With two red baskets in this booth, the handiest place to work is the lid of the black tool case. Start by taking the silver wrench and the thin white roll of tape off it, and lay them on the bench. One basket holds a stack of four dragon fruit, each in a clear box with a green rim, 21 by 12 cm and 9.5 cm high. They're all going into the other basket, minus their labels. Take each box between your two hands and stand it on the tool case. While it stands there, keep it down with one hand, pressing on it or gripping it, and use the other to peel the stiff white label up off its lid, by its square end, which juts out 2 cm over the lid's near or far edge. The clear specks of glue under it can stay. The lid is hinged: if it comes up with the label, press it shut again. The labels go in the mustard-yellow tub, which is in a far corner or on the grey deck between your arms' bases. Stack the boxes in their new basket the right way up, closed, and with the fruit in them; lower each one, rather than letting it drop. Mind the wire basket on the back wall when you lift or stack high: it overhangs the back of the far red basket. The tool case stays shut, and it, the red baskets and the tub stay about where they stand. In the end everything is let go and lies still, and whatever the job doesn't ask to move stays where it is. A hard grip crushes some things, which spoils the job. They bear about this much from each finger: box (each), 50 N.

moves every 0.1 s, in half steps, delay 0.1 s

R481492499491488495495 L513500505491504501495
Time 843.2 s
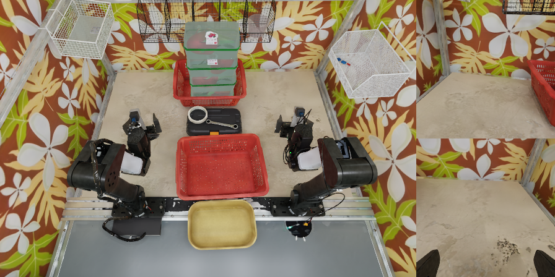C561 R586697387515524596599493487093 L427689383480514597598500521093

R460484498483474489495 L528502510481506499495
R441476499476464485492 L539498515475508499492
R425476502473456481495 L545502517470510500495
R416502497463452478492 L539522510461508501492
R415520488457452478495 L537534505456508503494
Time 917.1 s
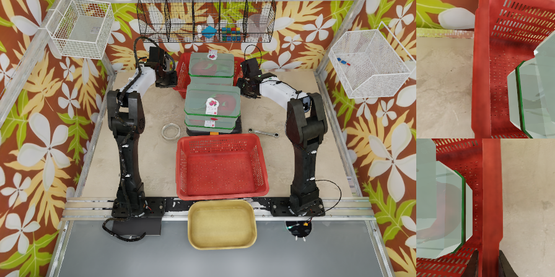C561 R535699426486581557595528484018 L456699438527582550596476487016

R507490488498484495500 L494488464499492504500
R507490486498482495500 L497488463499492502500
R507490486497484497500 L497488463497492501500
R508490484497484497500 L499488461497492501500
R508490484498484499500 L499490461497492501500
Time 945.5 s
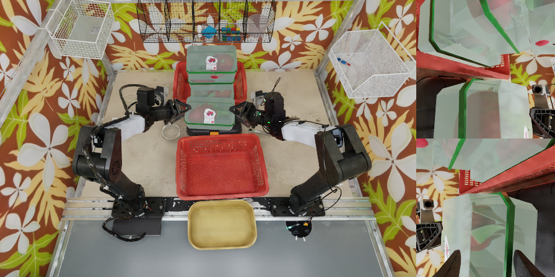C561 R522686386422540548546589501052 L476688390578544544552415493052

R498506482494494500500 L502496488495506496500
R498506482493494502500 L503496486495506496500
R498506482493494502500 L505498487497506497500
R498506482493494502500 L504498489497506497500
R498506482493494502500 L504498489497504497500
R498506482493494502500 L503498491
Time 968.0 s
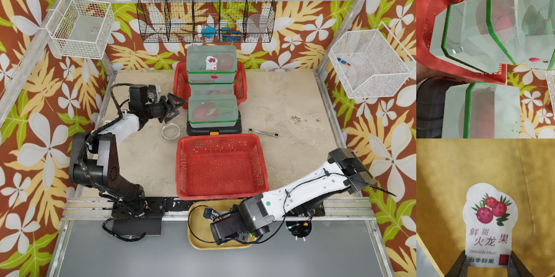C561 R520705275488599506527497596038 L469682391575544549548413504073

R477562498497502509500 L491476497503502516500
R477558498497502509500 L497482497502502522504
R478552496497502509500 L500488500503498527500
R476526495496502511514 L504496500500498528506
R476510495497502509500 L504504500500496530500
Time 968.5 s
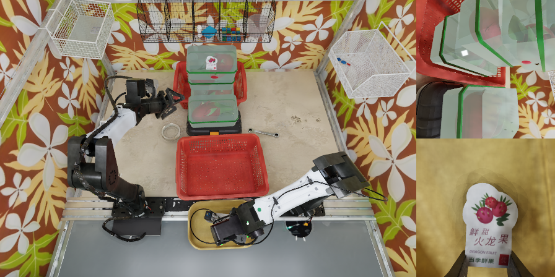C561 R520717275488599506528498596042 L469678391571550549557418502078

R480498497497502508512 L499504502500496530505
R484494498498502506500 L499502504502494530500
R487464500 L499500504502494530505
R489434500 L500500504502494530500
R487434500 L494500504502496524500
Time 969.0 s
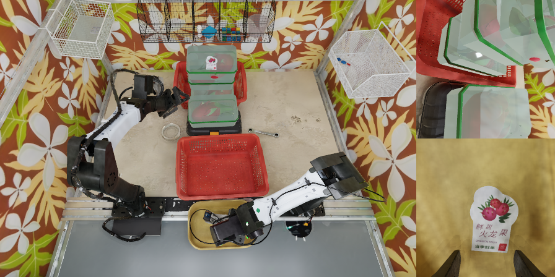C561 R518716275486599506528498596053 L472677391562561550569427503084

R492416505497502508500 L492502504502496522500
R500410513499504504500 L492504505501496522500
R504396518499506502500 L497504503501496522500
R503418514 L496502505502498518500
R513428533500510504500 L496506505499498519506
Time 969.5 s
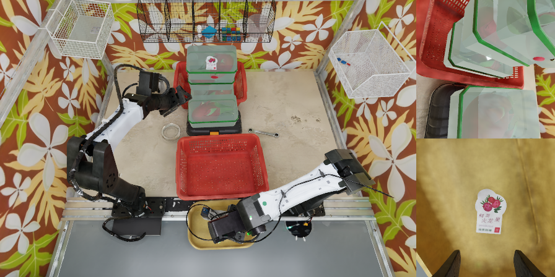C561 R515700275482598504530501595053 L472676391555566551575434503084

R523436553503514503500 L496506505499496519506
R524426568502520505500 L500504506501498522500
R514436550504514508500 L495510507498498516500
R513448556503514510500 L495516507497498518500
R517462568505518510500 L500522506497496520500
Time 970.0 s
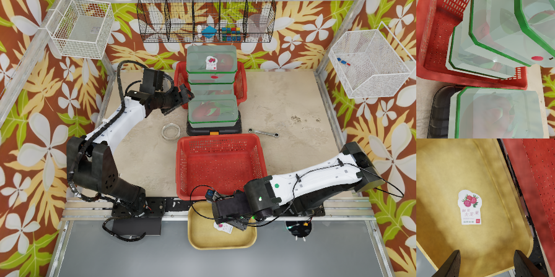C561 R519692285482598507539501592053 L473674391550569553580440503090

R521464587504524512500 L504522506496496522500
R519472565505516510500 L502520507497498518500
R521476563505516508500 L497520508497496514500
R522480568505516508500 L497526508498496512500
R526478586507522511500 L504528508497498509500
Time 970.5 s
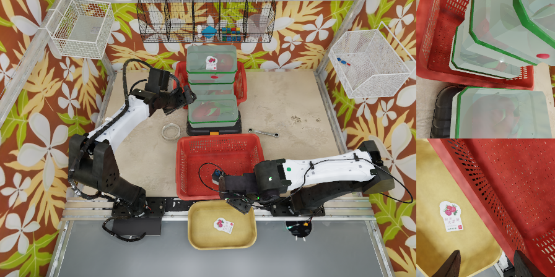C561 R521688299478597511553503585053 L475676391545572553584445504090

R521478565505516510500 L502528505497498508500
R516476561505514510505 L501528509497498508500
R514480565505516510505 L504528508498498506500
R517478581504522512500 L506532507496498505500
R512480560504514512500 L504532506496498505500
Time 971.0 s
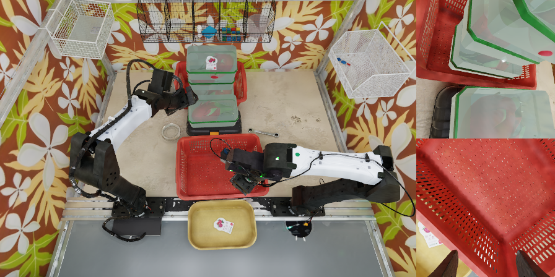C561 R526685315477596517567503574058 L477677391544573553585447503090

R504478559505512515500 L502536505496496505500
R500478564505514517500 L502538505496496505500
R502478582506520519500 L503540503494496504500
R496478563505514517500 L500536504494496504500
R490478562506512517500 L499532504496496505500
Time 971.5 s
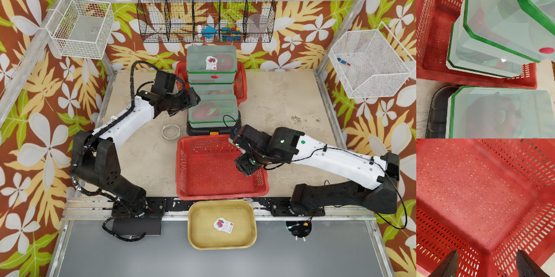C561 R530684329476594522578505562058 L479679392544573553585447503090

R484478571506514517500 L494528504496496505500
R486476591508520520500 L495528502496496505500
R484474573508516518500 L495528502496498505500
R477468573509514521505 L495528502494498504500
R475466580511516521505 L495524502494498504500
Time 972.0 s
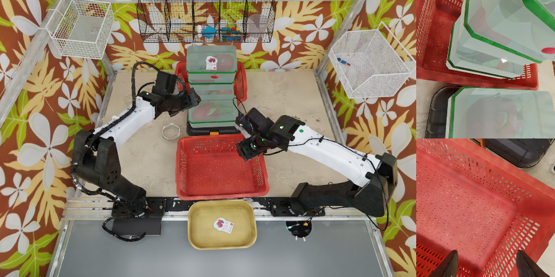C561 R531685341476594526585508552060 L479680392543573553585447504090

R477468598511522521500 L496516500
R479470580512518519500 L496506500
R479468580512518519500
R479464586511520521500
R478460601513524522500
